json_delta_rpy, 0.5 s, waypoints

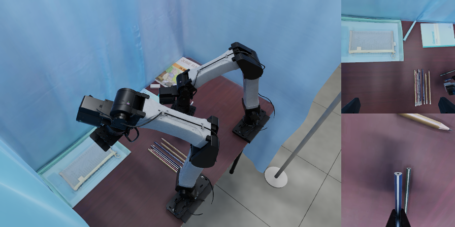R 229 -3 60, 0 0 -100, 96 29 0, 6. L 250 322 336, 51 -12 -85, 0 -99 14, 94. Camera -185 528 1005, 41 -44 -80, -75 -66 -1

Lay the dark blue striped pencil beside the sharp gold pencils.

{"right": {"position": {"x": -8.1, "y": 41.8, "z": 21.4}, "rotation": {"roll": 0.1, "pitch": 0.3, "yaw": -46.3}, "grip": 0.00}, "left": {"position": {"x": 0.0, "y": 0.0, "z": -0.2}}}
